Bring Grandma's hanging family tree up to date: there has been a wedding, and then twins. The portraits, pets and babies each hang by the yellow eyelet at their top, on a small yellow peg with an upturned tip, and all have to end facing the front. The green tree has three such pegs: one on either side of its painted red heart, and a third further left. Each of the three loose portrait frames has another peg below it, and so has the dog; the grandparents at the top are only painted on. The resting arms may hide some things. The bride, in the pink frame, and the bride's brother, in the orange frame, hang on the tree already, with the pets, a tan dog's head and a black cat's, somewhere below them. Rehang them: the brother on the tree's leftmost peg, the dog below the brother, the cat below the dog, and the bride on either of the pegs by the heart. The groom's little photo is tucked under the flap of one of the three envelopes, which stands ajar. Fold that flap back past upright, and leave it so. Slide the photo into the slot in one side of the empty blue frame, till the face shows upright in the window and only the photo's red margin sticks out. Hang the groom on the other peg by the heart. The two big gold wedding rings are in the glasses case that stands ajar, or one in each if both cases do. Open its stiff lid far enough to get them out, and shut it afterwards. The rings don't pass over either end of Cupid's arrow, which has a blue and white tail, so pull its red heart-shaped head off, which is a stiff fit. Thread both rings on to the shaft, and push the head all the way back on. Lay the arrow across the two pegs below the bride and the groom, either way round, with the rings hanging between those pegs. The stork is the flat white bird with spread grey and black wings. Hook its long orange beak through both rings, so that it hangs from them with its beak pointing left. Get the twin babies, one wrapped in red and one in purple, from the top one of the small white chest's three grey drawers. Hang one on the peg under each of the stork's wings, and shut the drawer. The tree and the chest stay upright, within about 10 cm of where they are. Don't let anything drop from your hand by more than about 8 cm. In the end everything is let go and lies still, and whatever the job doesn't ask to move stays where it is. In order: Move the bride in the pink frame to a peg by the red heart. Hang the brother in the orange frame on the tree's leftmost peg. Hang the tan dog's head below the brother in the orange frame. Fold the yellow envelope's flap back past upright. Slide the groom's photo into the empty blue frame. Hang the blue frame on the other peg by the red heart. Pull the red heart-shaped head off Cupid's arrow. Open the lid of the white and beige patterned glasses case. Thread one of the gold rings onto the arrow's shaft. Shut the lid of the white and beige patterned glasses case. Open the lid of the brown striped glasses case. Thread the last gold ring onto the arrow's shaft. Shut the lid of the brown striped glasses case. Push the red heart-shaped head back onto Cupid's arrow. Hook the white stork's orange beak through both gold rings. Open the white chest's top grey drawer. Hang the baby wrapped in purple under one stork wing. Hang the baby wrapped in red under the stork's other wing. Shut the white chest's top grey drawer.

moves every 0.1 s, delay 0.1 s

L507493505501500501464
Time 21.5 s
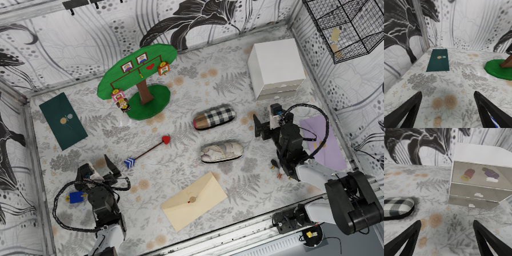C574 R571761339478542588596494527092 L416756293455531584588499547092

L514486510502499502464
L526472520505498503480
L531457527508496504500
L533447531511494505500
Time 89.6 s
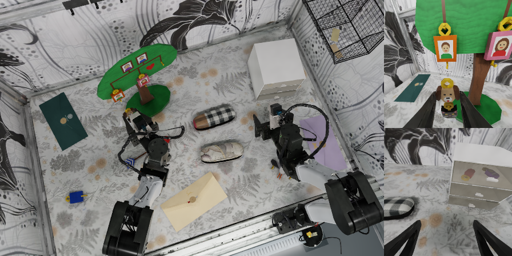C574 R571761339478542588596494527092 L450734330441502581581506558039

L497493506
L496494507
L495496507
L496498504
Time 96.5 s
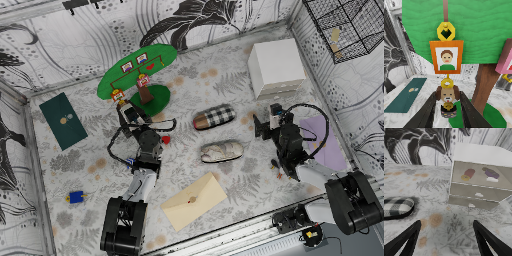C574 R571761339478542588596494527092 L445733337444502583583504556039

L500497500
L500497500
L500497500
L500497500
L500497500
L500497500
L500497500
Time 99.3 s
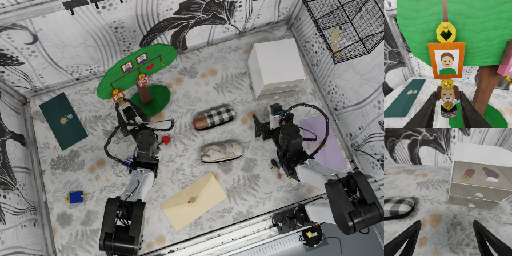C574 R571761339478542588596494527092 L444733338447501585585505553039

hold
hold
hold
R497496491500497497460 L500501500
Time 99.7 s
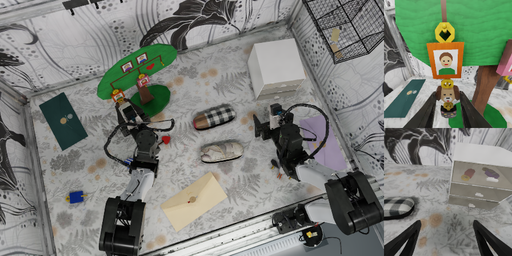C574 R571761339478542588596494527092 L444733338447501585585505553039

R493493482501495494460 L500503500
R489489470501491490460 L500503500
R486489461501489487460 L500503500
R489494462499490486460 L500503500
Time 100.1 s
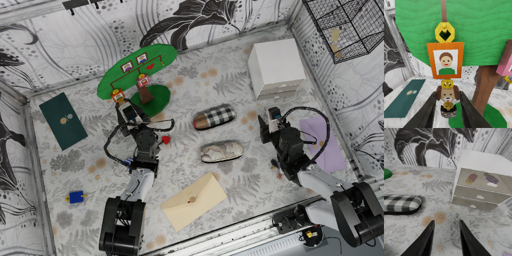C574 R568756334474540588594490533035 L444733338447501585585505553039

R490499460498490484475 L500502500500500500517
R490504459497491482493 L500502500500500500517
R490506458496491481500 L500503500500500500516
R490507458496491480500 L502503497500499500500
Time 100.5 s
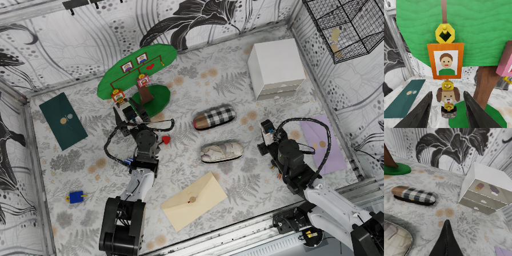C574 R561749322466539586587478544000 L444732338447501585585504553054

R492508459497491478500 L503504495499497500500
R494506465498492480500 L504504494499496500500
R493502467500491479500 L504505492499494500500
R491497468501490479500 L506505490499493500500
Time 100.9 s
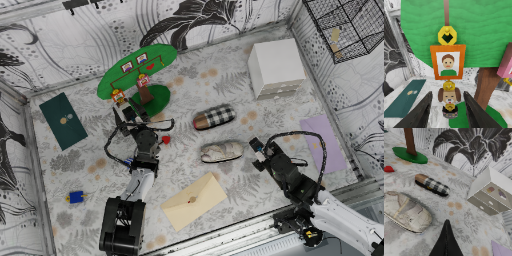C574 R556750310461545581576467555000 L444732338446500584584504554055

R494496478501493483500 L505505491499494500500
R493497477502493483500 L505503488499494500500
R491498474503492481500 L505500485498494500500
R492498477502493484500 L505500486498495500500
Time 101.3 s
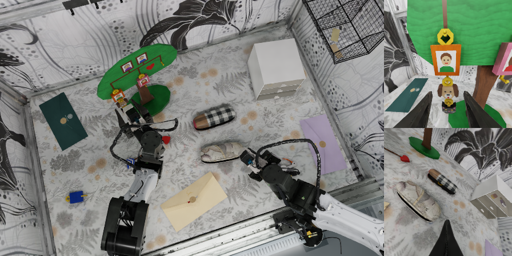C574 R551749300459551576561454564000 L446732336442500582582504558055

R490497477503492484500 L510493478498496500500
R490499477504492482500 L513488471498497500500
R491498480503493485500 L511491474497498500500
R488499478504492485500 L506497483497498500500
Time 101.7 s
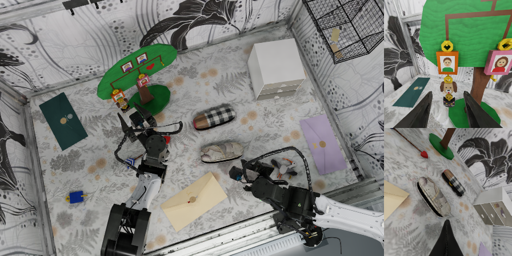C574 R544749290457556570543444571000 L450727331441499581581503559055

R488500477504491483500 L500506491496497500500
R490499482504493487500 L498514494494498501500
R488500480504492486500 L499514495495498501500
R487501478504491484500 L499513495495498501500
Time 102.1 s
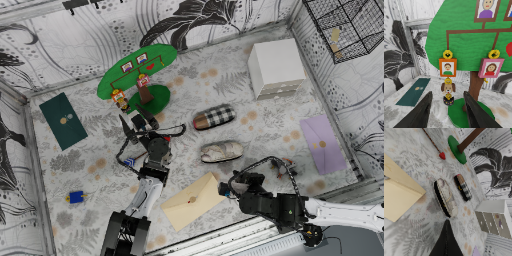C574 R539749283456561566527438574000 L451724329441498580580502559055

R489500482504492487500 L499513495496499501500
R486502480504492487500 L499513495496499501500
R486504478504491486500 L499513495496499501500
R485503479504492486500 L500511496496499500500
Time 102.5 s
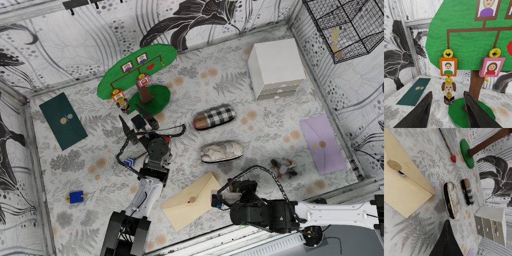C574 R533751276457565563509434575000 L451725329440498580580502560055

R483504475504490486500 L500511496496499500500
R484505475505489484500 L500511496496499500500
R487505479504491486500 L500511496496499501500
R486507477505490485500 L500510496496499501500
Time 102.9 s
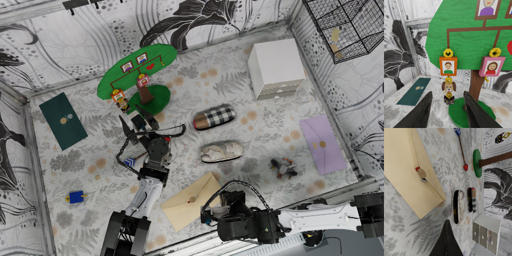C574 R526753266459570559491433573000 L451725328440499580580503560055

R486508475505489484500 L500510496496499501500
R487506477504489485500 L500510496496499500500
R487508476504490485500 L500510496496499500500
R490508477503490486500 L500510496496499500500
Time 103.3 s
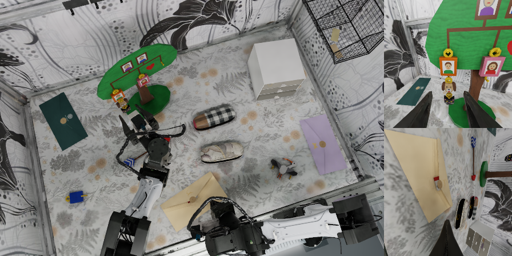C574 R519756258461573556475433570000 L451725328440499580580503560055

R491508477503491487500 L500510496497499501500
R493512484502493488500 L500509496497499500500
R494514493502495490500 L499509496497499500500
R494515497502496491500 L499508496497499500500
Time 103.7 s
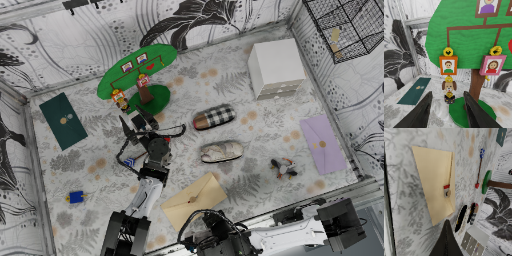C574 R514758252463575554463434566000 L451725328440499580580503560055

R496513498502496493500 L499508496497499500500
R495509500501497495500 L499508496
R495507502501498497500 L499507496
R495507504 L499507496
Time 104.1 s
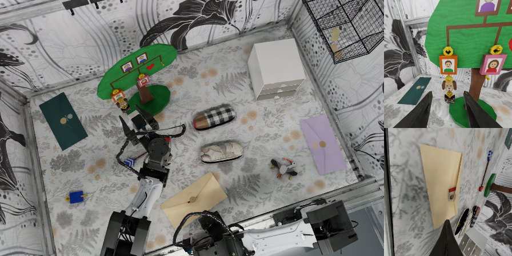C574 R513762251465577554457436564000 L451726328440500580580504560055

R496508506 L499507496
R497508507 L499507496
R499509507 L499507496
R501508506501500497500 L499505497
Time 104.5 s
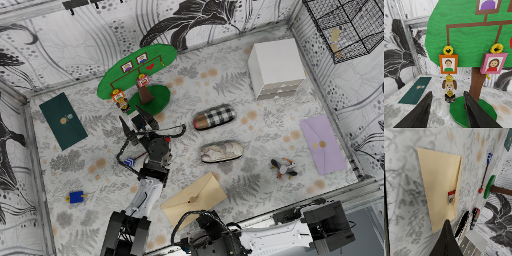C574 R511763252464577553458436564000 L451726328440500580580504560055

R503508505501500496500 L499502498
R505508504501500496500
R506508504501500495500
R506507504501500496500
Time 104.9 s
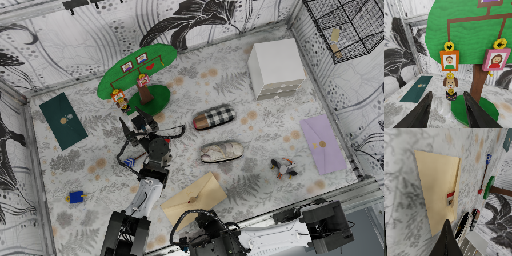C574 R510763252463576553458435564000 L450728328440501580580505560055

R506507504501500495500
R506507504501500495500
R507507504501500495500
R507507504501500495500
R507507504502500495500
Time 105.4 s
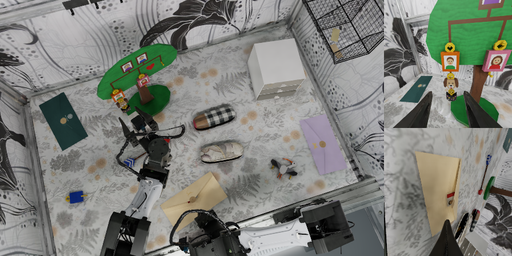C574 R510764252463576553458436564000 L450727327439501580579505560055

R507507504502500496500
R507507505502501496500
R507507505502501496500
R507507505502501495500
R507507505502501495500
R507507505502501495500
R507506505502501496500
R507506504501501496500
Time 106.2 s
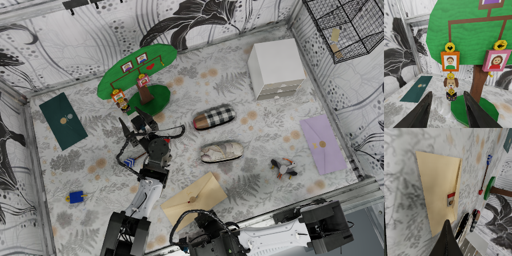C574 R510764252463577553458436564000 L450727327439501580579505560055

R507505504501500496500
R507505504501500496500
R507505504501500496500
R507505504501500496500
R507505504501500496500
R506504503501500496500
R505503502501500497500
R503502501
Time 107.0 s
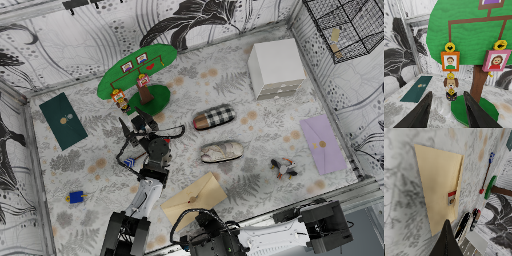C574 R511765253465577553456436563000 L450727327439501580579505560055

R502502500
R502502500
R498507502502501500500
R495513505503502501500
R492518507505502502500
R489518508506503503500
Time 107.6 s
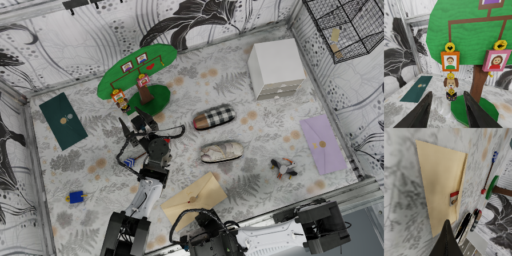C574 R511768253467577554455437563000 L450727327439501580579505560055

R487513509505502505500
R486509509505502506500
R489503508504502505500
R490502507503501504500
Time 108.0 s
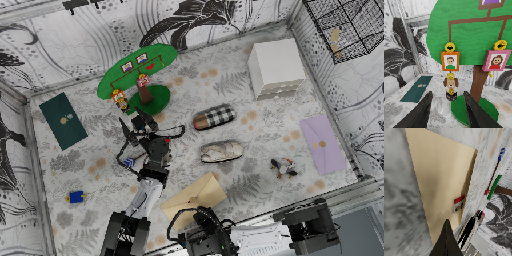C574 R509773256467575557457434562000 L450727327439501580579505560055

R491502507503501503500
R493501506502501503500
R494503506502501503500
R494503506502500502500
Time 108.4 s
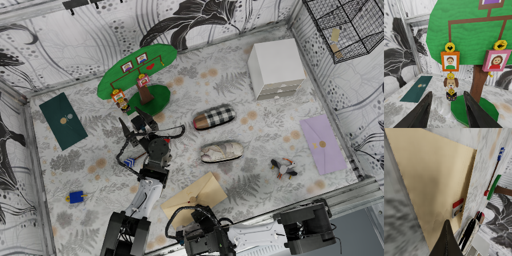C574 R507775257466574558458433561000 L450727327439501580579505560055

R494503506
R494504506
R494505506
R495504505
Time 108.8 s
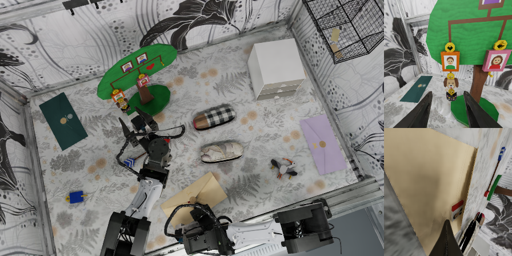C574 R507776258466574558458433561000 L450727327439501580579505560055

R496503503
R497500501
R497500501
R497500501
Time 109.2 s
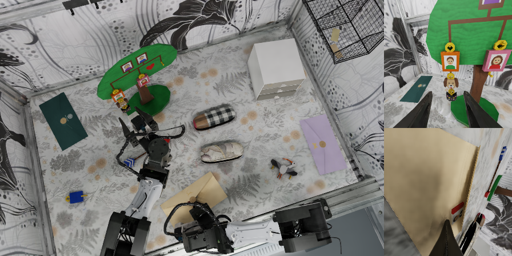C574 R506777259466574558458432561000 L450727327439501580579505560055

R498500501
R498500501
R498500501
R498500501
R498500501
R498500501
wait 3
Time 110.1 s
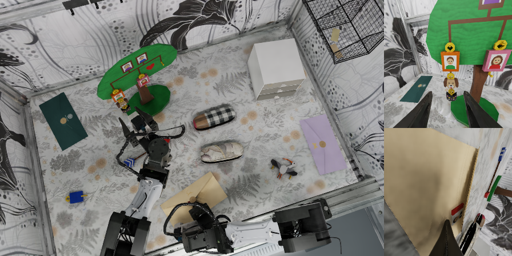C574 R505777259465573558459432561000 L450727327439501580579505560055

hold
hold
hold
hold
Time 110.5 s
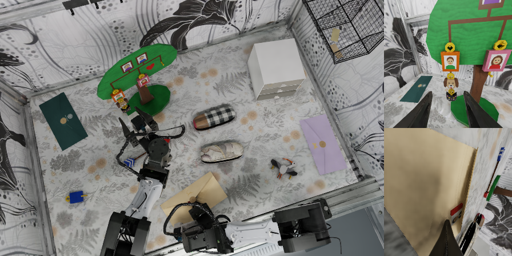C574 R505777260465573559459432560000 L450727327439501580579505560055

hold
R500501500
R499502500
hold
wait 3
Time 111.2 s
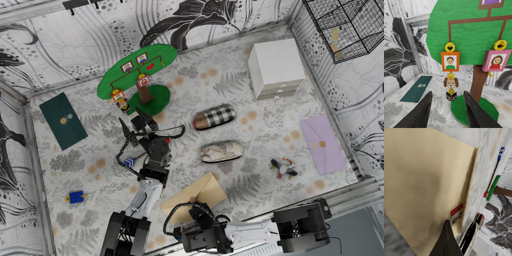C574 R505777260465572559459431560000 L450727327439501580579505560055

R500502500
R500503499
R500503499
R500503499
R501502499
R501502499
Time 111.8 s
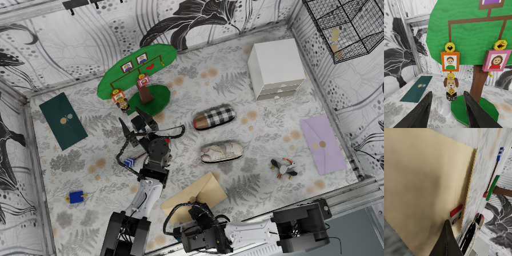C574 R505777260465572560460431560000 L450727327439501580579505560055

R501502499
R501502499
R501502499
R501502499
R501502499
R501502499
R501502499
R501502499
R501502499
R501502499
R501502499
R501502499
R501502499
R501502499
R501502499
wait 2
R500499502498500499514
R499498503496500498511
R498496505494500496520
R498498503491499495511
R498497503490499494519
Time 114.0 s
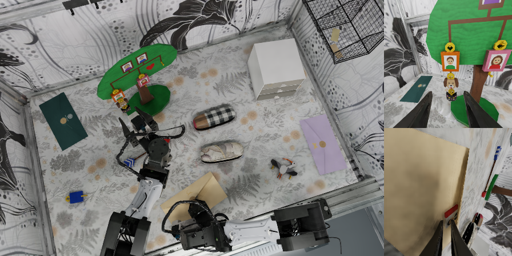C574 R503776262465572560461431561019 L450727327439501580579505560055

R500499502490498493513
R500498502490498493518
R501499501490498493512
R500499501490498493518
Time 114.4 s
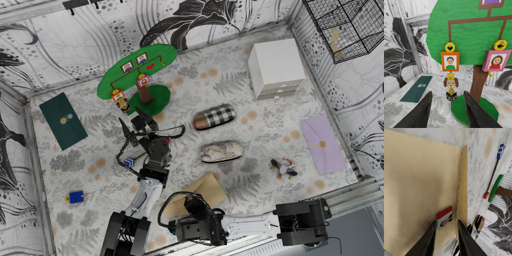C574 R502774264468577555459437566041 L450727327439501580579505560055

R501500501490498493513
R500500502491498493518
R500501501491498492512
R500501501492498492518
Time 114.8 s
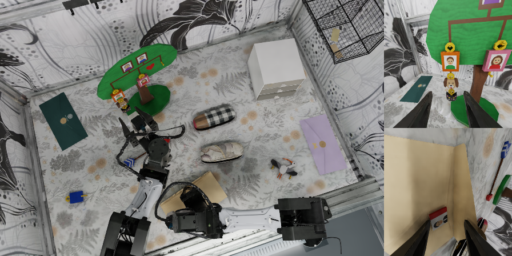C574 R500773267471583548458444571064 L450727327439501580579505560055

R500501501492498492513
R502502499493498494507
R501503499493497494512
R500501501494498494512
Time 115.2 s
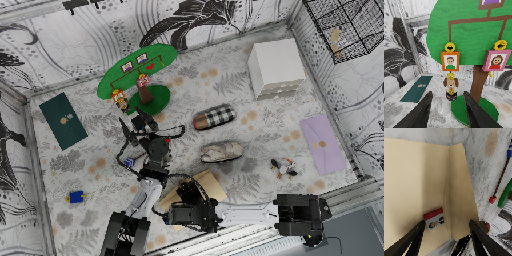C574 R499772268474587543456450574081 L450727327439501580579505560055

R501502500494498494507
R502503497496498495500
R503503496498498496500
R503502496499498497500
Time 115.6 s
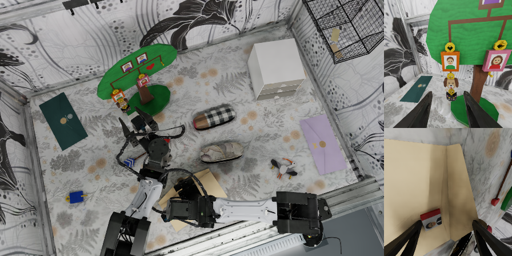C574 R498772269476589539454454576090 L450727327439501580579505560055

R503502497499498497500
R503502497499499497500
R503502497499499497500
R503502497499499497500
R503502497499499497500
R503502497499499497500
R503502497499499497500
R503502497499499497500
R503502498
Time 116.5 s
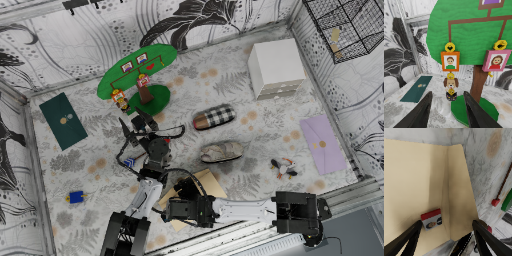C574 R498773269477589539453455576090 L450727327439501580579505560055

R503501498
R503501498
R503501498
R503501498
R502501499
R502501499
R502501500
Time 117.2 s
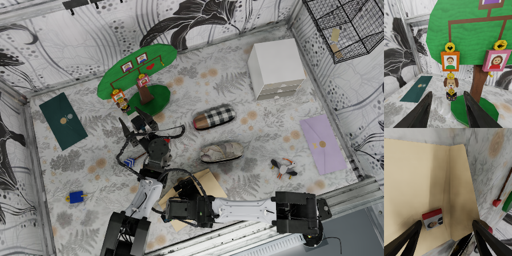C574 R499773269478590538452456576090 L450727327439501580579505560055

R502501499
R502501500
R502501499
R502501500
R502501499
R502501500
R502493499
R503485499
R506472493
R505458490
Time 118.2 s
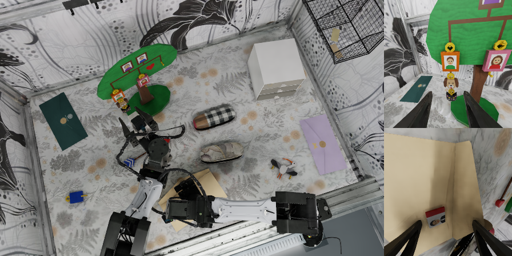C574 R500773268480591536451459577090 L450727327439501580579505560055

R503445488503500505500
R500435486503501509500
R497443492503502510500
R496457498503503510500
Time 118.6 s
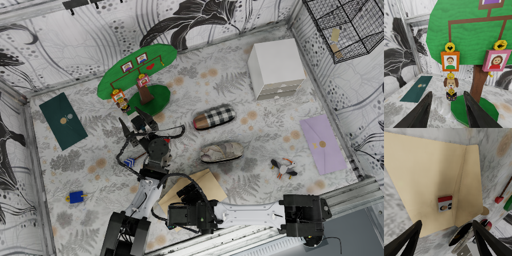C574 R504765263485593534446463576090 L450727327439501580579505560055

R496472503503504508500
R495478504503503508500
R492477504503503509500
R490477504503503510500
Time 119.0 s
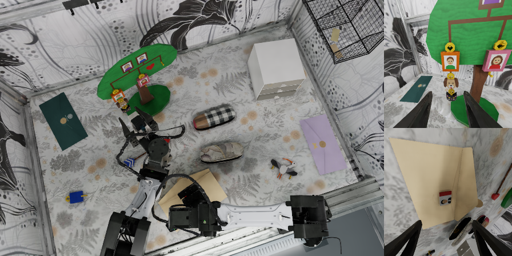C574 R505762262486593534446464576090 L450727327439501580579505560055

R490477504503503510500
R489477504503503510500
R489477504503502510500
R489477504503502510500
R489477504503502510500
R489477504503502510500
R489477504503502510500
R489477504503502510500
R491480503503502509500
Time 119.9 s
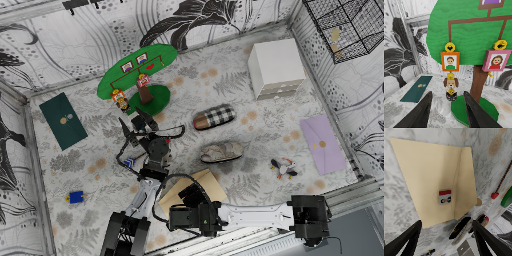C574 R505760262485592535447463576090 L450727327439501580579505560055

R493487503503502506500
R495495502502501503500
R495497501502501503500
R495498501
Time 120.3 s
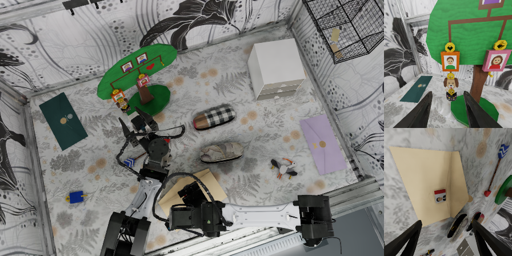C574 R504757263481591536450459577090 L450727327439501580579505560055

R496498501
R496498500
R496498500
R496498500
R496498500
R496498500
R496498500 L497504493497501499500
R497498501 L493508486494502497500
R496501501498500500463 L487513474490504494500
R496503501495500497463 L484515468487505491500
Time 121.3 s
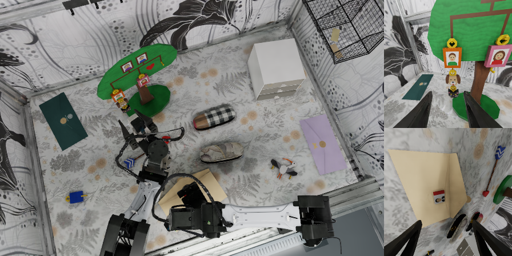C574 R503756263480591537451458576090 L450729326440503580580506560055

R496504500495500497479 L484514473488504492500
R496511499490499493500 L484520473485505491500
R498521500486499488500 L486528470481507490500
R500522501487499487500 L489528475482506492500
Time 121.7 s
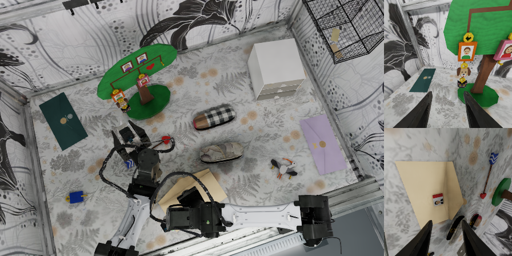C574 R500754262478592533452460578053 L445730315445517582583506555055

R501524499484498485500 L488524472481506490500
R502524496481497484500 L489525471479508489500
R500524496479497483500 L486527465476508488500
R501526496479498482500 L486526462475509487500
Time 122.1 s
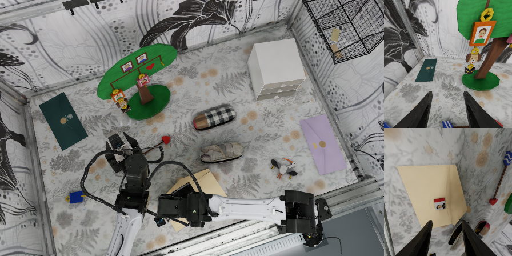C574 R497757263485596523451472582053 L441733308450532581586506550055

R506524494481497484500 L490527462473510486500
R509521493484497485500 L492525463472510486500
R512516493488497488500 L494518465473511486500
R511512495491497491500 L496510468476511487500
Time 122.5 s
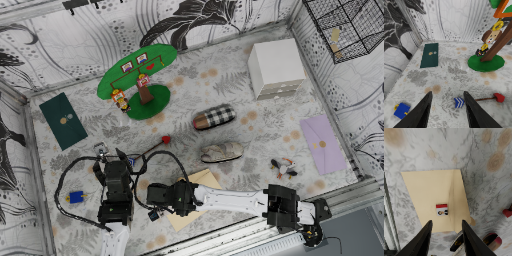C574 R494761264495600507449491585053 L433739295461557572590505544055

R511512496493498493500 L499507473481510490500
R510512497495498493500 L502506476484509491500
R509511499495498494500 L502504479486508493500
R509511499496498494500 L500500482488507494500
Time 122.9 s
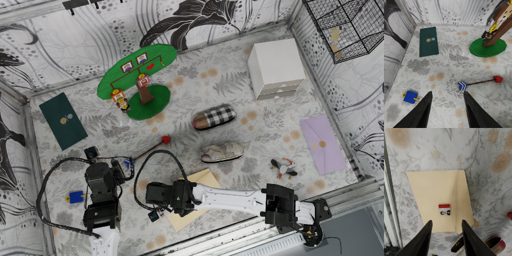C574 R494762263497600504448495585053 L431741288473573563593503537055

R508511499496498494500 L499497485491506495500
R508511499496499494500 L500497487492505496500
R508511499496499494500 L500498491494504497500
R508511499496499494500 L500496492495504497500
